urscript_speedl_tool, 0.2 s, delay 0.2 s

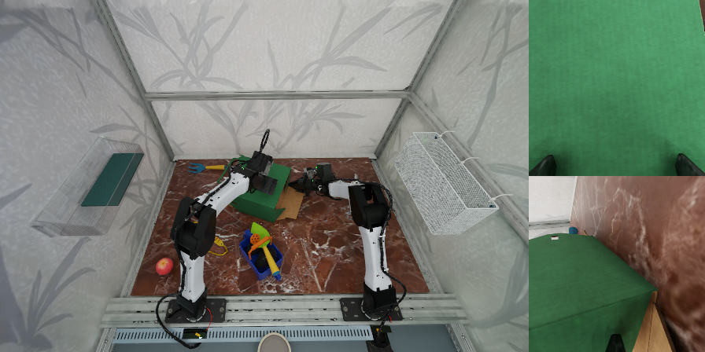R 124 843 660, -85 41 34, 38 91 -17, 0. L -4 742 586, 25 82 52, 91 0 -43, 84. Camera 882, 0 76 65, 100 1 0

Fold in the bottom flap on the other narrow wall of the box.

speedl(in_tool([-0.027, 0.002, -0.085, -0.02, 0.11, 0.02]), a=5) # right
rq_move(255) # right
speedl(in_tool([0.000, 0.000, 0.000, 0.00, 0.00, 0.00]), a=5) # left
rq_move(24) # left
